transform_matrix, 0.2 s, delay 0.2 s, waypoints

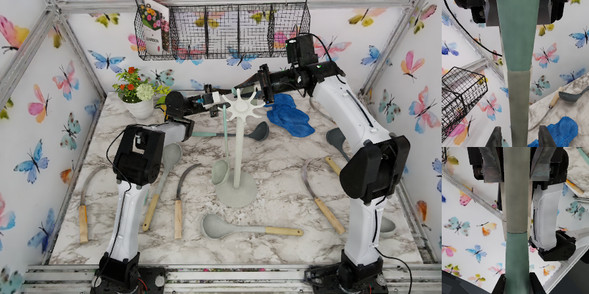R 421 -8 329, -3 97 -24, -77 -18 -62, 19. L 490 -8 246, 6 -97 22, -75 -19 -63, 28. Camera -106 31 835, 56 1 -83, 0 -100 -2
right matrix: 0.639 -0.769 -0.027 0.421 -0.171 -0.176 0.969 -0.008 -0.750 -0.615 -0.244 0.329; gripper: 0.019
left matrix: -0.656 -0.753 0.059 0.490 0.127 -0.187 -0.974 -0.008 0.744 -0.631 0.218 0.246; gripper: 0.028

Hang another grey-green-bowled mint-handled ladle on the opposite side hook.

right matrix: 0.635 -0.772 -0.032 0.421 -0.169 -0.179 0.969 -0.010 -0.754 -0.610 -0.244 0.328; gripper: 0.000
left matrix: -0.641 -0.765 0.064 0.489 0.122 -0.184 -0.975 -0.009 0.758 -0.617 0.212 0.245; gripper: 0.025
